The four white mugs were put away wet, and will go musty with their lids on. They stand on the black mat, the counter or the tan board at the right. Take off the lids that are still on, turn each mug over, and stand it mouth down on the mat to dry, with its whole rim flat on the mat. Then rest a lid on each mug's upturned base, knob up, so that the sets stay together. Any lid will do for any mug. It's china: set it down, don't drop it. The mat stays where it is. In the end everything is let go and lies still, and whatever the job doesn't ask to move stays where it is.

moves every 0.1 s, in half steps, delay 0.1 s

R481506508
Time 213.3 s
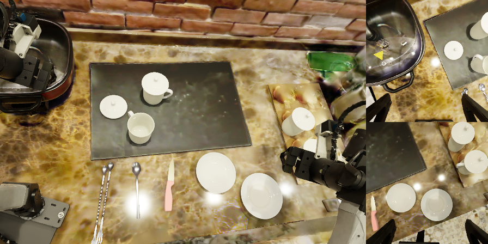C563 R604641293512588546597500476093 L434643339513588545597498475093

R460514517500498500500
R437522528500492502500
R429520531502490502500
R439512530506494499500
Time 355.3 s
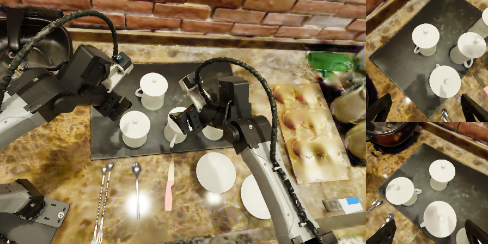C563 R528654333449569551571501570093 L483654336540578548577500436092

done
